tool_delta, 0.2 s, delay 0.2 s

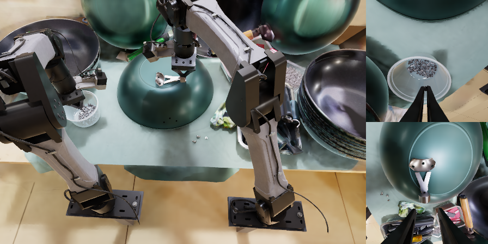R -3 543 510, -4 98 18, 4 -18 98, 44. L -341 624 429, 0 100 -1, 46 -1 -89, 7. Camera 711, -1 86 50, 100 1 0

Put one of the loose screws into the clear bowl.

R500499504501499500501 L497495537499500492496
